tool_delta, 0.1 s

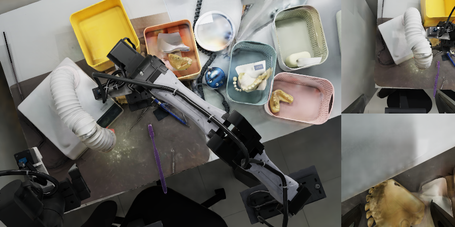R -121 1148 128, -35 93 -12, -33 -1 94, 90. L -242 857 -89, -15 88 45, 93 -2 36, 92. Camera 1163, 0 100 5, 100 0 0

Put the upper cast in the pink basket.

R498499503501500501501 L500500500500500500500
